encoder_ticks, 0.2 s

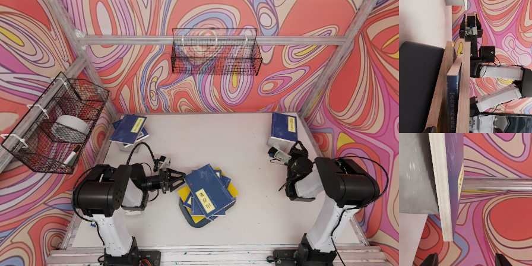R joints -5 114 28 84 19 -90, 431 -394 109, 92 -40 -5, 4 -1 100, 46. L joints -3 110 21 79 78 -81, 277 131 106, 17 -98 -3, 3 -3 100, 46. Camera -51 66 798, 64 -1 -77, -1 -100 0
1996,3345,2365,3001,2260,1028,46,2019,3301,2289,2945,2933,1122,46

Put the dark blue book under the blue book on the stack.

1996,3345,2365,3001,2260,1028,46,2069,3236,2290,2789,2985,1223,46
